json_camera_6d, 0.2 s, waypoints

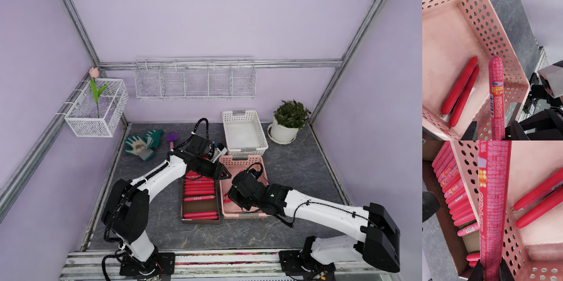R 80 218 787, -43 16 89, 74 63 24, 16. L 63 145 803, 80 39 45, 52 -8 -85, 32. Camera 870, 0 -64 -77
{"right": {"position": [0.080, 0.218, 0.787], "rotation": [0.518, -0.763, 0.388, 0.741, 0.626, 0.243], "gripper": 0.016}, "left": {"position": [0.063, 0.145, 0.803], "rotation": [0.297, -0.919, 0.261, 0.516, -0.076, -0.853], "gripper": 0.032}}

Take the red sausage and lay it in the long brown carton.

{"right": {"position": [0.070, 0.206, 0.776], "rotation": [0.561, -0.745, 0.362, 0.653, 0.667, 0.359], "gripper": 0.010}, "left": {"position": [0.067, 0.145, 0.793], "rotation": [0.210, -0.942, 0.261, 0.488, -0.131, -0.863], "gripper": 0.032}}
